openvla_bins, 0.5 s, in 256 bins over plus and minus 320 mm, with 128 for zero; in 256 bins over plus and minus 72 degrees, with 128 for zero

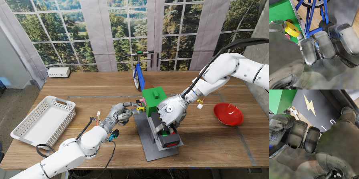R 136 161 729, -5 54 84, 97 -17 17, 69, tips -46 -127 240, -45 -212 240, -11 -149 138, 9 -149 135, 27 -154 126. L 29 95 806, 97 2 23, -22 -24 94, 28, tips -52 149 232, -52 186 233, -27 152 133, -6 155 129, 17 164 122. Camera 850, 0 -70 -71

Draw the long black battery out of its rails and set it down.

128 128 127 128 128 128 68 128 128 128 128 128 128 128 128 128 128 128 128 128 128 128 128 128 128 170 120 135 0 128 128 128 128 128 128 128 128 128 128 128 128 128 128 128
